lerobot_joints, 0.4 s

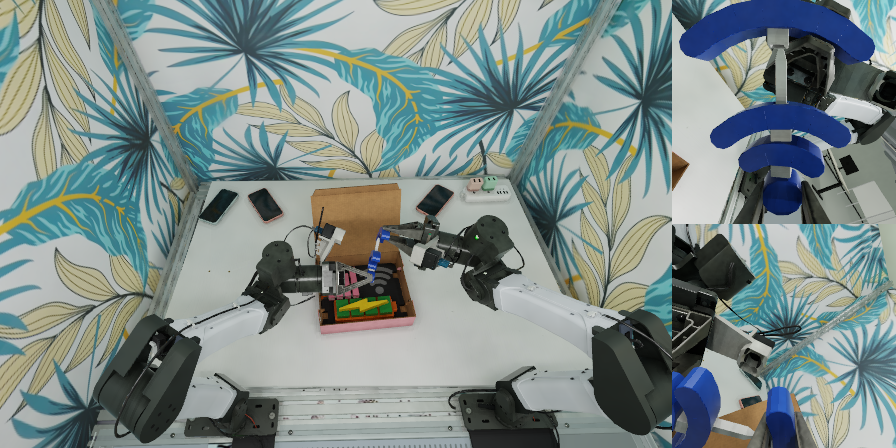R joints 24 74 39 47 -53 -47, 276 -40 318, 22 97 12, 54 -23 81, 13. L joints -32 76 31 45 58 -59, 213 7 251, 0 -100 0, -50 0 87, 23. Camera -128 65 859, 62 0 -78, -2 -100 -2
{"right_j1.pos": 24.1, "right_j2.pos": 74.3, "right_j3.pos": 38.8, "right_j4.pos": 47.1, "right_j5.pos": -52.6, "right_j6.pos": -46.6, "right_grip.pos": 14, "left_j1.pos": -31.8, "left_j2.pos": 76.1, "left_j3.pos": 31.3, "left_j4.pos": 45.3, "left_j5.pos": 58.5, "left_j6.pos": -59.4, "left_grip.pos": 25}

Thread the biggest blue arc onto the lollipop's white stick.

{"right_j1.pos": 24.0, "right_j2.pos": 74.5, "right_j3.pos": 39.7, "right_j4.pos": 46.6, "right_j5.pos": -52.1, "right_j6.pos": -47.0, "right_grip.pos": 0, "left_j1.pos": -31.8, "left_j2.pos": 76.5, "left_j3.pos": 31.0, "left_j4.pos": 46.0, "left_j5.pos": 58.5, "left_j6.pos": -60.0, "left_grip.pos": 18}
